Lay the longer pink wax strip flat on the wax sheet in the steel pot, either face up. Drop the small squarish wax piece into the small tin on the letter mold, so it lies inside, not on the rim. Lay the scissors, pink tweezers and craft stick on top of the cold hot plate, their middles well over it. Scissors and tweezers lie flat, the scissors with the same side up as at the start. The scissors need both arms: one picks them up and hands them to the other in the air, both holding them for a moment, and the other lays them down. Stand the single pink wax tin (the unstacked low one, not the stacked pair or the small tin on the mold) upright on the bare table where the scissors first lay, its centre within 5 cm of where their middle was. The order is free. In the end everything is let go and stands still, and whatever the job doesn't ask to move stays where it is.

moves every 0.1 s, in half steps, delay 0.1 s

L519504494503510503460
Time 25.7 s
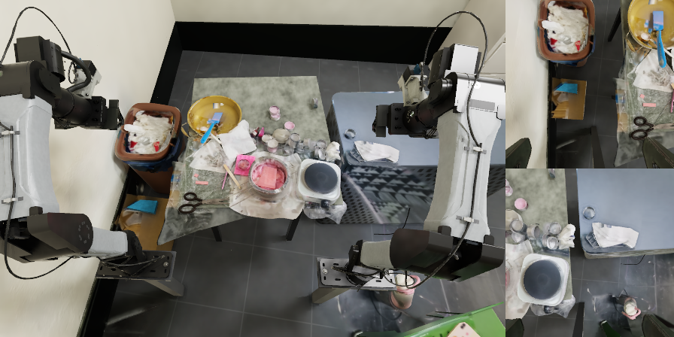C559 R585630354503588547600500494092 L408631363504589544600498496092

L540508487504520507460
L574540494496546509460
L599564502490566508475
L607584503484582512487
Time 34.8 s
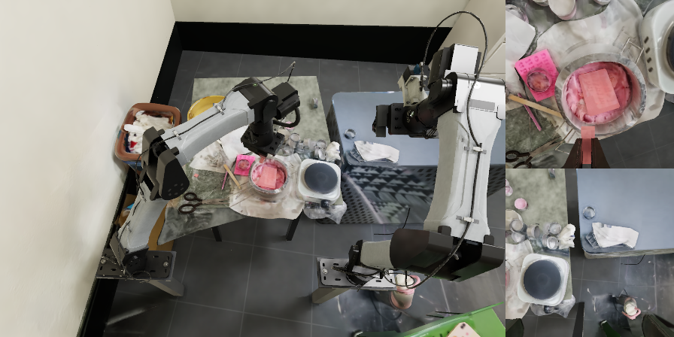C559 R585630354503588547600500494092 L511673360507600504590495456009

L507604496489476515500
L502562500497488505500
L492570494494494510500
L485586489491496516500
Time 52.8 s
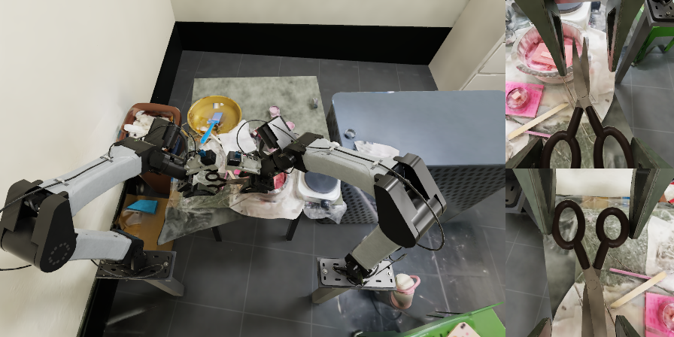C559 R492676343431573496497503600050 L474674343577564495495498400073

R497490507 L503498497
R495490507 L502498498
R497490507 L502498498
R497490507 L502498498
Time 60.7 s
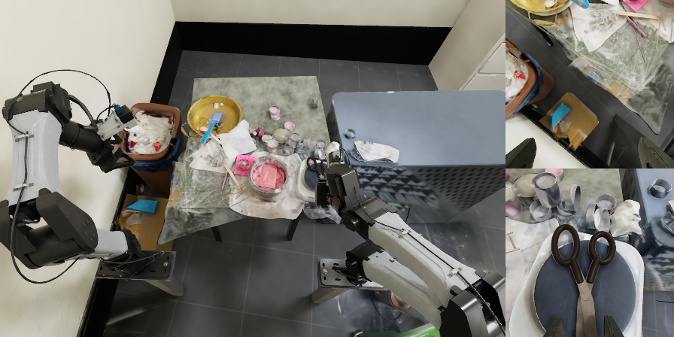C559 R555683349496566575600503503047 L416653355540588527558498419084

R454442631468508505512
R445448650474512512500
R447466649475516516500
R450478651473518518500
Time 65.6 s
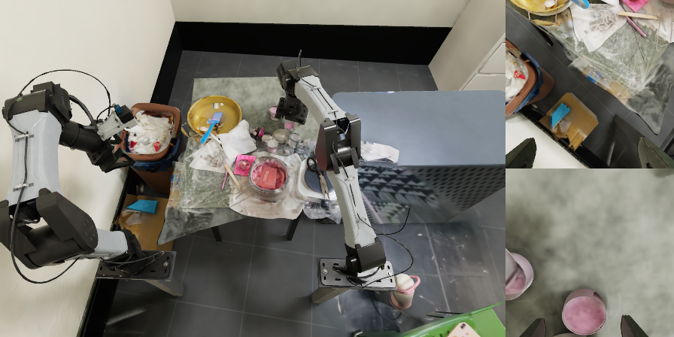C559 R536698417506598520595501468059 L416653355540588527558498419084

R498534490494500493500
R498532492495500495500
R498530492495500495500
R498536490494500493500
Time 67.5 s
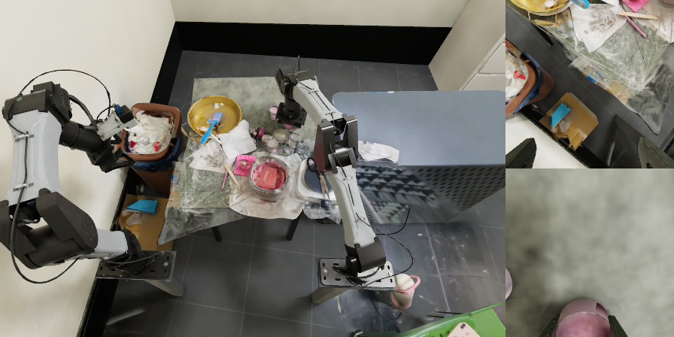C559 R537702416507598516595499467037 L416653355540588527558498419084

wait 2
R502504498
R501504496
R501502496
R501502496
R501502496
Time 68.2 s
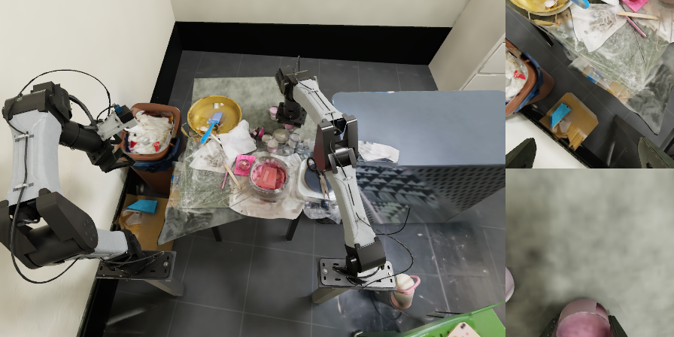C559 R537702416507598517595499467037 L416653355540588527558498419084

R501502496
R500454500507500503490
R498404502515500505490
R479366490515492505504
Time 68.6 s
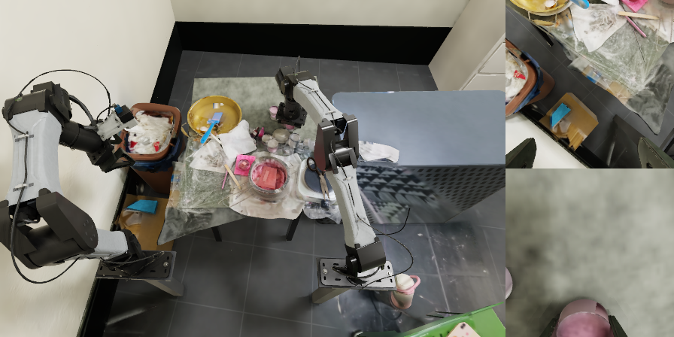C559 R537702415507598516595499467037 L416653355540588527558498419084

R460332478517484504500
R427326467522476507490
R402334456526470508490
R389352433520466508504
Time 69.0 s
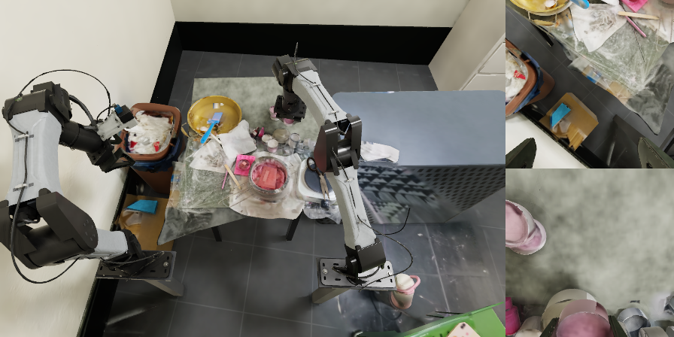C559 R529683409504598520597501476037 L416653355540588527558498419084

R389374414512464506500
R392430401502462502500
R392470401500460500490
R392482395500458500490
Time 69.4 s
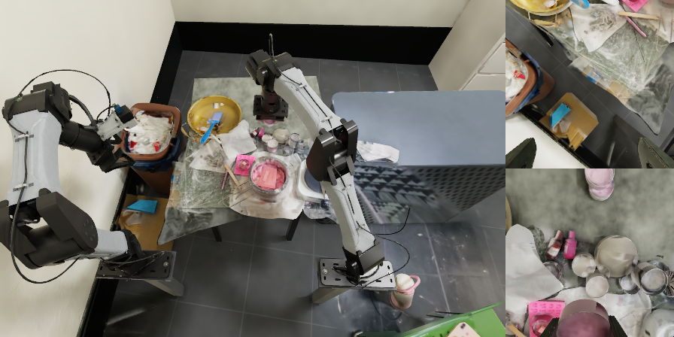C559 R511673393501598520600500496037 L416653355540588527558498419084

R389480398503458503504
R387476400505458505500
R388476402508458506500
R390506402503460503490
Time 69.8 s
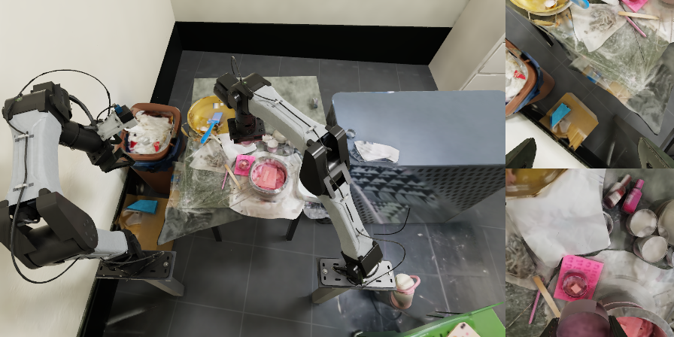C559 R492676375498598518598499519037 L416653355540588527558498419084

R390538402498460498490
R385530409502464502504
R377524417506468507500
R384540420503472505500
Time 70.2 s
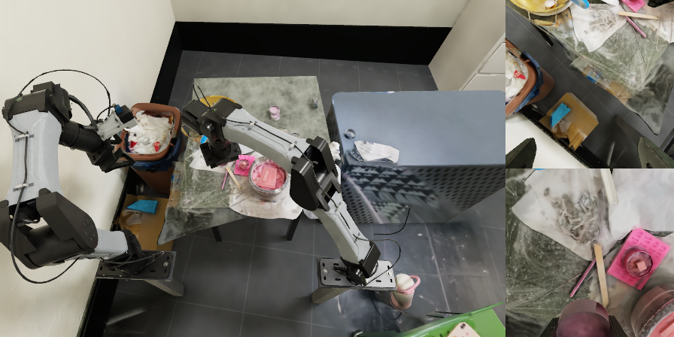C559 R473680358494598517592499540037 L416653355540588527558498419084

R389546425503476505490
R414562435502482502490
R436576443500488498504
R461572464499494496500
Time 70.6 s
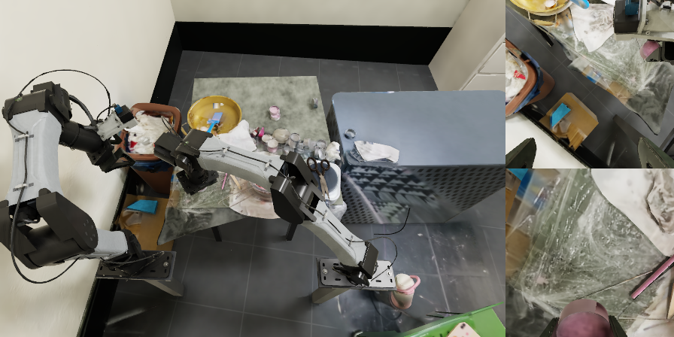C559 R458690345490598517585500552037 L416653355540588527558498419084

R481572478
R494558493499500496490
R500546502
R500528502500500498504
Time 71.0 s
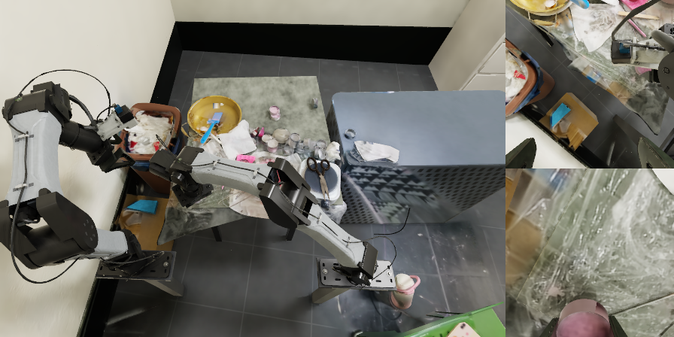C559 R457699343492598516585499553037 L416653355540588527558498419084

R498514502
R497508503500500498490
R495508503
R495508503500500500504
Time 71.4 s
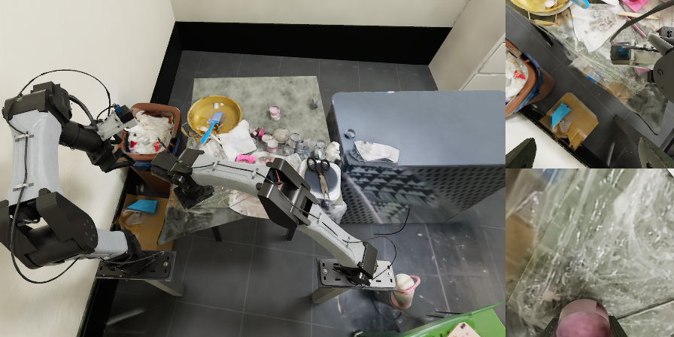C559 R457701342492599515585498553037 L416653355540588527558498419084

R495506503
R493502504
R493500504502500502490
R493498504
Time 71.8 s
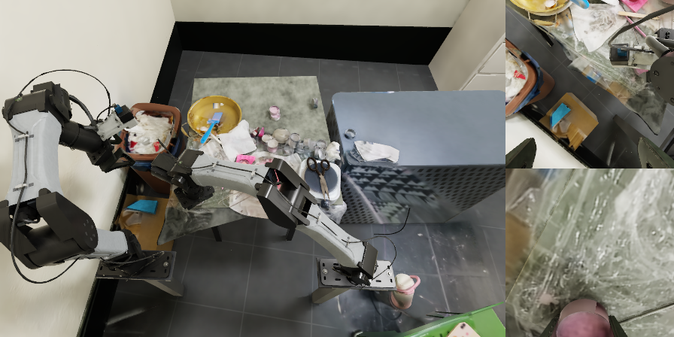C559 R457702342493599515585498553037 L416653355540588527558498419084

R497498503500500500504
R497498503
R498496502500500500490
R500494500
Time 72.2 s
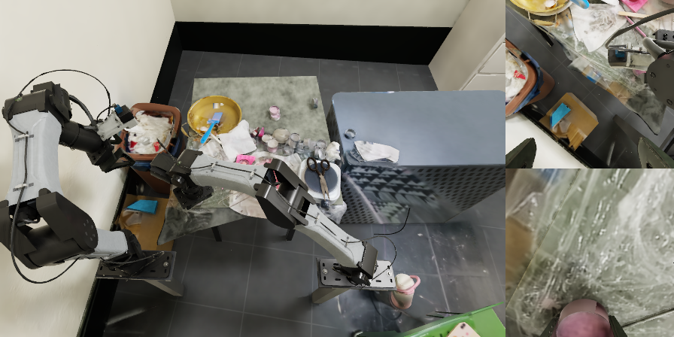C559 R456702343493599515585498553037 L416653355540588527558498419084

R500496500502500502504
R500496500
hold
R502496502500500500490
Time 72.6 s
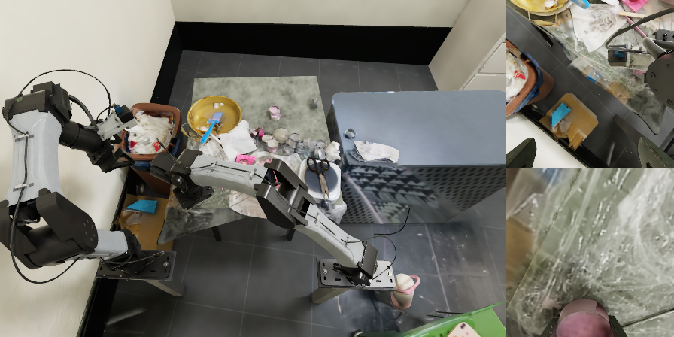C559 R456702343493599515585498553037 L416653355540588527558498419084

hold
R500496500500500500504
hold
R500496500500500500490
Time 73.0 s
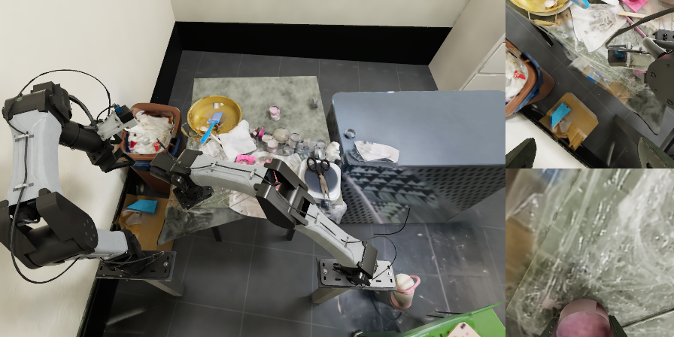C559 R456702343493599515585498553037 L416653355540588527558498419084

hold
R500496500500500500504
hold
hold
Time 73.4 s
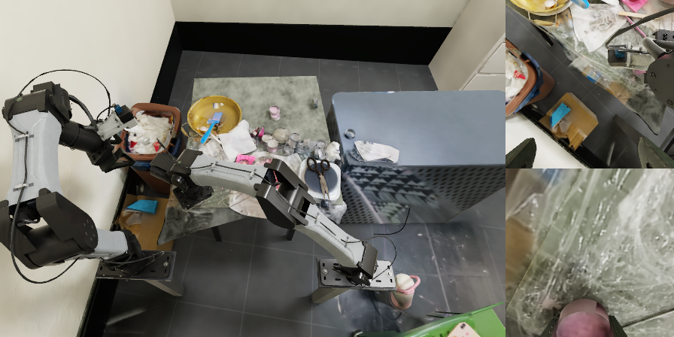C559 R456702343493599515585498553037 L416653355540588527558498419084

R500496500500500502490
R498496500
R500498500500500502504
R500498500500500502514
